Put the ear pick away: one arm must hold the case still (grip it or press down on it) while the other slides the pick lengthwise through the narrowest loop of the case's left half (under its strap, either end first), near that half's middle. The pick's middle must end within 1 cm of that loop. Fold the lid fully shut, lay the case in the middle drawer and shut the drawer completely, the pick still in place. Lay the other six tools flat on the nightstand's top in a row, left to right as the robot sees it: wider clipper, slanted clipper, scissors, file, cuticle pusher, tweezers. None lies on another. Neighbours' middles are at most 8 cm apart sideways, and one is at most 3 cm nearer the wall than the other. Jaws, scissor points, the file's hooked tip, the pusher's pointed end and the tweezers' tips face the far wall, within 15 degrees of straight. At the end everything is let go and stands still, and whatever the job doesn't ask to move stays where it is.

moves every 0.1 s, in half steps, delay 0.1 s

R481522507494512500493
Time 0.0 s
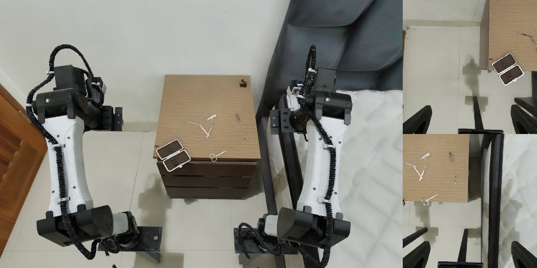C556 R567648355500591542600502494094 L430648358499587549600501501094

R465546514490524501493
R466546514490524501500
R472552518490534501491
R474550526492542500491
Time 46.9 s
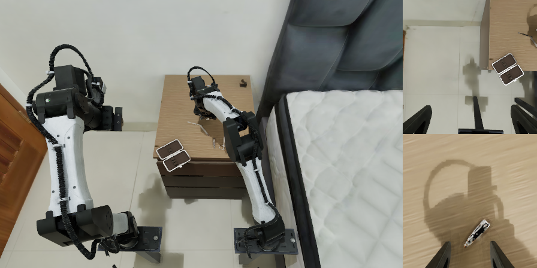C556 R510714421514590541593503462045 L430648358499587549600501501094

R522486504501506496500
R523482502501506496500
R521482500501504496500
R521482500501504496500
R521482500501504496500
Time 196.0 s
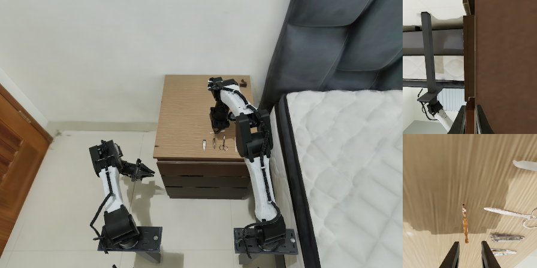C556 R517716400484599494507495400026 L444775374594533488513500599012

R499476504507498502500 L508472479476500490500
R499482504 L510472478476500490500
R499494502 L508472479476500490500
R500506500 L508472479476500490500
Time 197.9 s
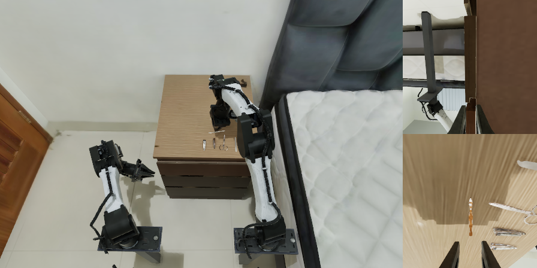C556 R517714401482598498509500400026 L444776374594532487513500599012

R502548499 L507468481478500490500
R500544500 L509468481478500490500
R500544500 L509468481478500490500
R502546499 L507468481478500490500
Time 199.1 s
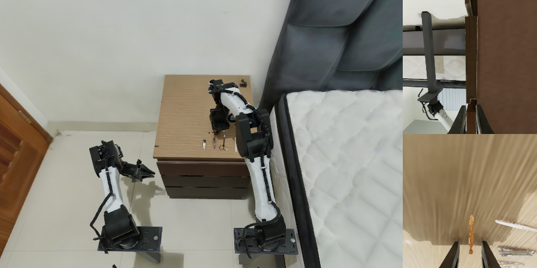C556 R517721402483598497510499401026 L444776373594532487513500599012

R501512498 L506466486479500492500
R501512498 L506466486479500492500
R501512498 L506466486479500492500
R501512498 L506466486479500492500
R501512498 L506466486479500492500
R501512498 L506466486479500492500
R501512498 L506466484479500492500
R501512498 L506466486479500492500
R501512498 L505466488479500492500
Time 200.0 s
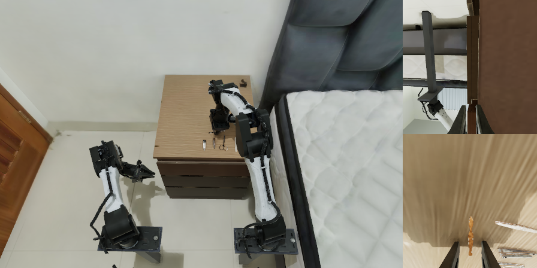C556 R517721401483598497510499401026 L445776373594532487513501599012

R501512498 L504466491481500491500
R501512498 L504466491481500491500
R501512498 L504466491481500491500
R499512498 L505466490481500491500
R499512498498500499474 L507466488481500491500
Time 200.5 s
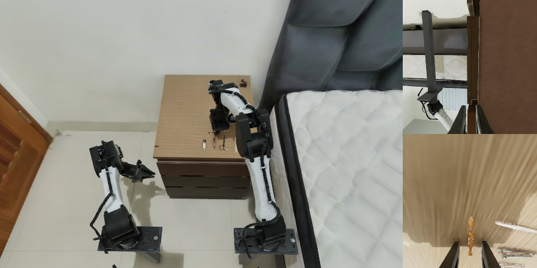C556 R517721401483598497510499401026 L445776373594532487513501599012

R499512498498500499474 L506466486479500492500
R499512498498500499491 L506466486479500492500
R499512498 L506466484479500492500
R501512498 L506466484479500492500
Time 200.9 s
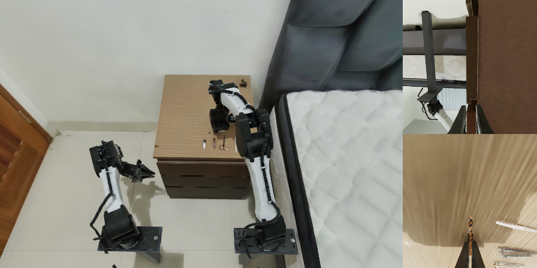C556 R517721401483598497510499401004 L444776373594532487513501599012

R499512498 L506466484481500491500
R499488498 L508466485481500491500
R501464498 L506466486481500491500
R501450498 L505466490483500490500
R501436496 L504466491483500492500
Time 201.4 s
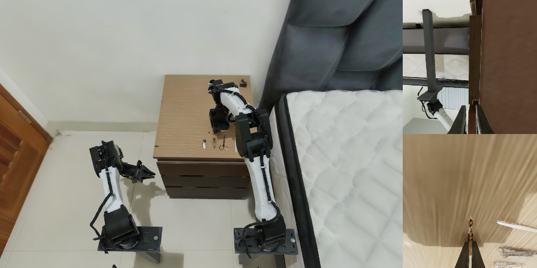C556 R517721402483598496510498401004 L445776372594531487513502599012

R500428494 L504466491483500492500
R502428493 L504466491483500492500
R504442491 L505468490483500492500
R503452489 L507472488481500491500
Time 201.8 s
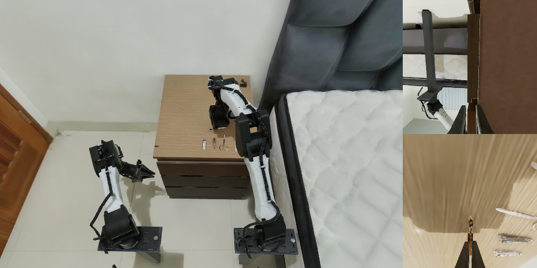C556 R517716403483598496510498401004 L445775373594532487513501599012

R519446480500474500497 L508474485481500491500
R536438473500446500497 L508474483481500491500
R558436463502416499497 L508474483481500491500
R573432456502398501497 L508474483481500491500
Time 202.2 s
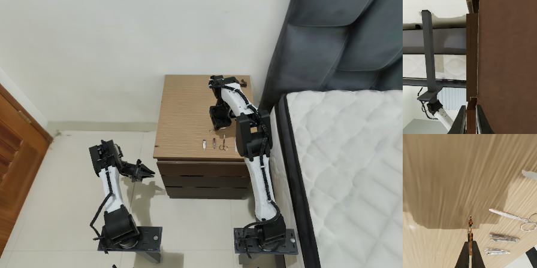C556 R519715400484598492524496403004 L444775373594532487513501599012

R579434450505384503497 L508474483481500491500
R582430445507376502497 L508474483481500491500
R585426447511372503497 L508474483481500491500
R586428450513370502497 L508474483481500491500
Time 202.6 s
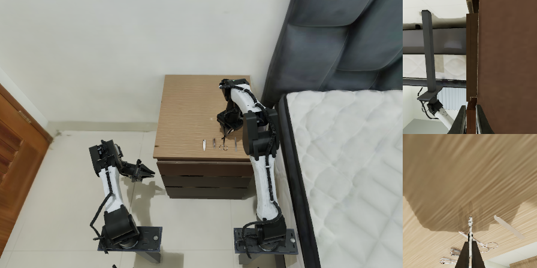C556 R530717393488597480569494428004 L444775373594532487513501599012

R589444454513378502497 L508474483481500491500
R587460463515388502497 L506474484481500491500
R569476480519418501497 L508474483481500491500
R551484498521446500497 L508474485481500491500
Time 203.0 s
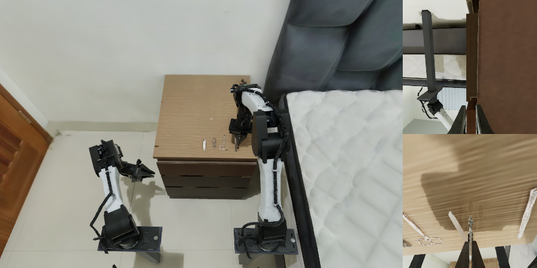C556 R543718382496596473596497474004 L444775373594532487513501599012

R527472515523468500497 L508474485481500491500
R515462523523482500497 L506474484481500491500
R512460521520490498497 L506474484481500491500
R509458518518494497497 L506474486481500491500
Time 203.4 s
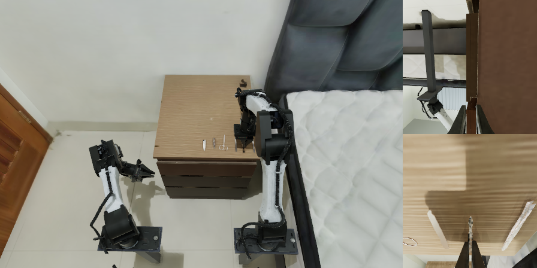C556 R546720380498597475600499490004 L444775373594532487513501599012

R509458516516498498497 L508474485481500491500
R509458516516498498497 L508474485481500491500
R508458512514500498497 L508474485481500491500
R505460511512500499497 L506472486481500491500
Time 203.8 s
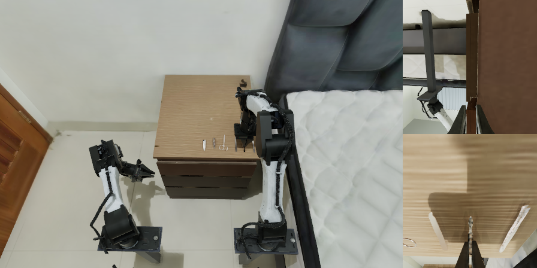C556 R547719382499597478600499492004 L444775373594532487513501599012

R504470505508500500497 L506472486481500491500
R501486502 L508474483479500492500
L507474481478500490500
R499504496 L509474481478500490500
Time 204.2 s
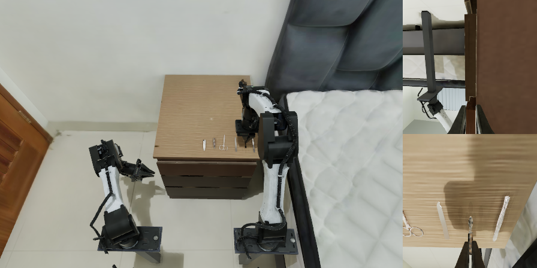C556 R548714383500599483600499492004 L444775374594532487513500599012

R499504496 L509472481478500490500
R499504496 L510474476476500490500
R499504496 L510474476476500490500
R499504496 L510474476476500490500
R499504498 L512474476476500490500
R499504498 L510474476476500490500
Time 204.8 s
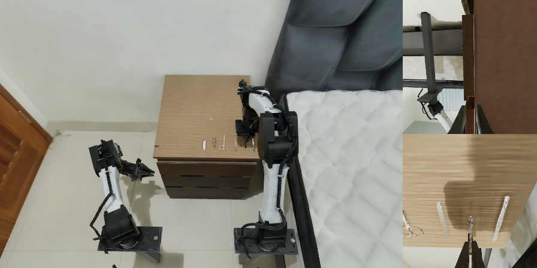C556 R548714383500599483600499492004 L444775374594533488513500599012

R499504498 L508472479476500490500
R499504498 L506472484479500492500
R499504498 L506470486479500492500
R499504498 L506470486481500491500
R499518496 L499470484486500494500
R499532496496500501497 L492470479491500496500
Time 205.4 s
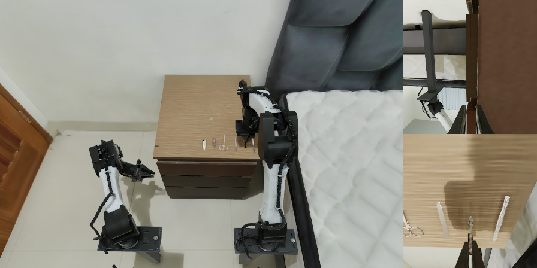C556 R548714383500599483600499492003 L445775373594532487513501599012

R499540496 L486470479496500499500
R499542502 L473470493509500504500
R499544504 L467468516519500507500
R498544507 L468470532524502510500
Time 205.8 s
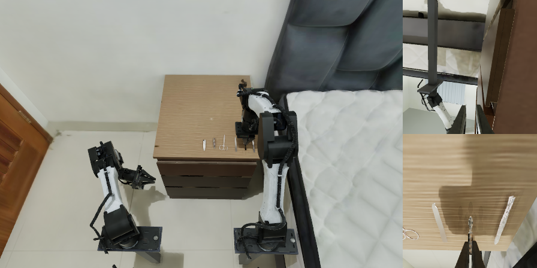C556 R548717382500598481600499492003 L446775365596526485512511599012

R498536507 L472478539524502512500
R498530507 L476482534522504510500
R498524507500500500519 L478484531520504511500
R499520504500500500519 L478484531520502511500
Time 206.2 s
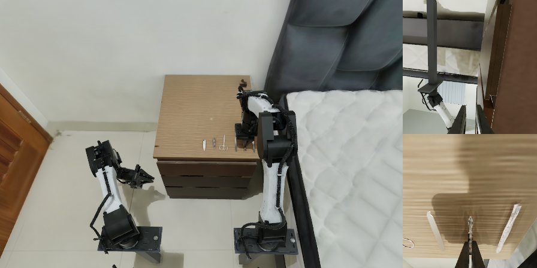C556 R548720382500598481600499492005 L445773366595526486512509599012

R499520504500500500514 L480486531519502509500
R499520504 L484494525517500508500
R499518502 L491506513512500505500
R498512501 L497514503507500504500
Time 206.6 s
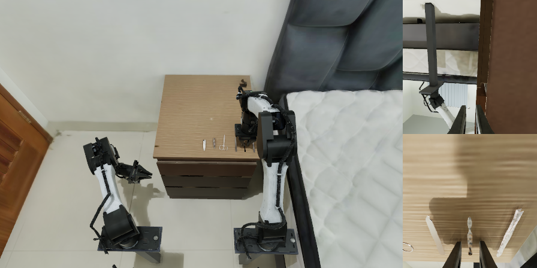C556 R548721382500598482600499492021 L442770369595530487513504599012

R498510501 L499516502505500505500
R498510501 L499514502505500503500
R498510501 L501510502
R498510501 L500506500
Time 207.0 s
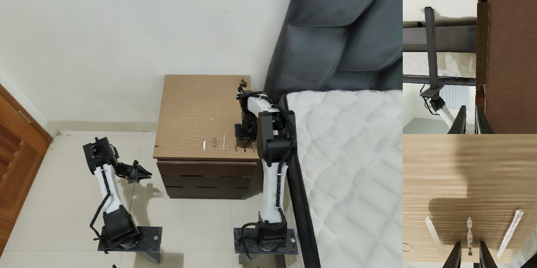C556 R548721382500598482600499492021 L442771370594531487513501599012

R498488501 L502506499
R498464501 L502504499
R498452501
R498440501
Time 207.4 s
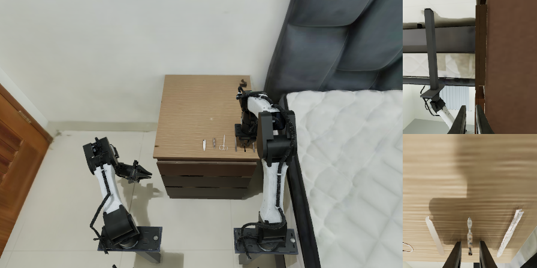C556 R548720382500598481600499492021 L442771370594532487513500599012

R500438500
R499438496
R489424491
R482412487
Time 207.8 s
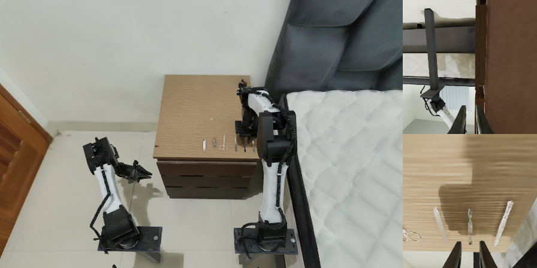C556 R548716383500598481600499492021 L442771370594532487513500599012

R477406484
R481416485
R477416486
R477418486 L501502498
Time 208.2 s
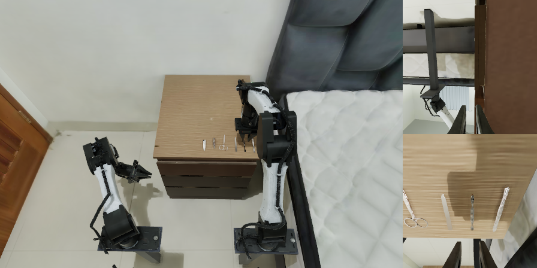C556 R547710382500598479600498492021 L442771370594532487513500599012

R478418488505502503500 L503502497
R480422487507504502500 L503502495
R482424488507504502500 L503502495
R482428488507502502500 L503502495
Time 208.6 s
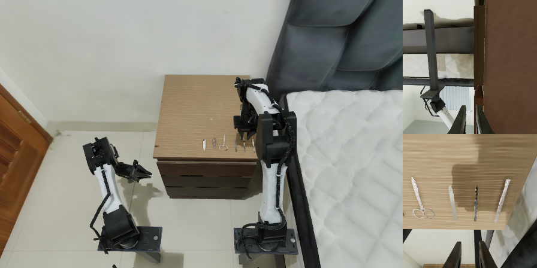C556 R545706381500598478600498492021 L442771370594532488513500599012

R481428491507502502500 L503502495
R481430491507502502500 L503502495
R483432490507502502500 L503502495
R485438490507502502500 L503502495
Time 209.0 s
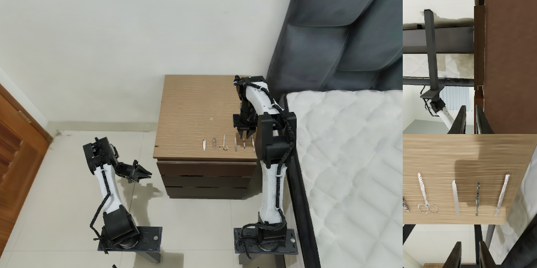C556 R544703381501598478600497492021 L442771370594532487513500599012

R487442489507502502500
R487444491507502502500
R488444493509502502500
R488446493509502502500
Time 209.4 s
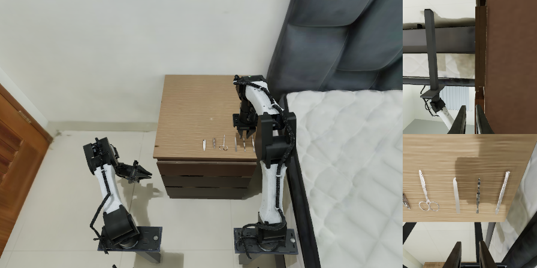C556 R544703381501597477600497492021 L442772370594532487513500599012

R488446493509502502500
R488452495509500502500
R493468498
R497490497
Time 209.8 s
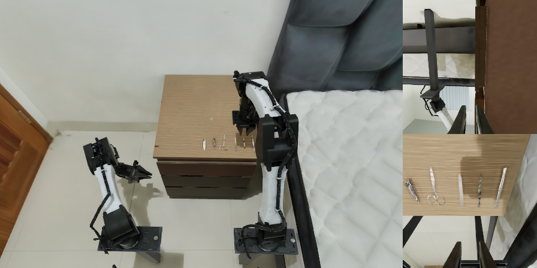C556 R543696380501598482600498492021 L442772370594532487513500599012

R499506498
R500510500
R500510500
R500510500
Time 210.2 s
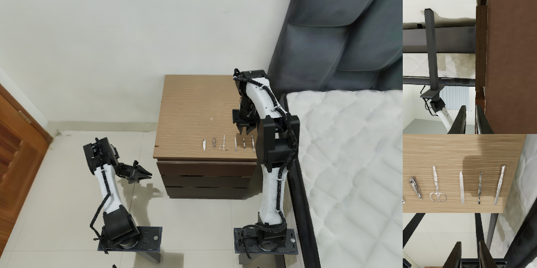C556 R542695380500598482600498491021 L442772370594532487513501599012

R500510500
R500510500
R500510500
R500510500
R500510500
R500510500
R500510500
R501508502
R501508502
R501506504
R501506504
R499506504
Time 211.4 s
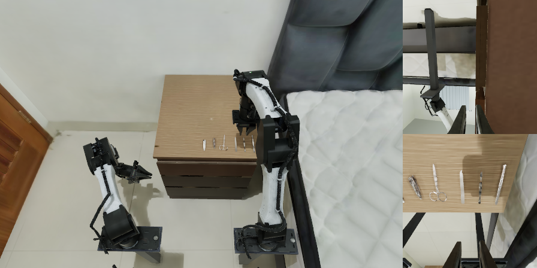C556 R542695379500598481600498491021 L442772370594532487513501599012

R499502502
hold
hold
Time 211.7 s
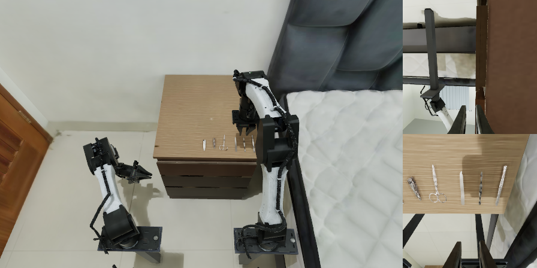C556 R542696380500598481600498491021 L442772370594532487513501599012

done
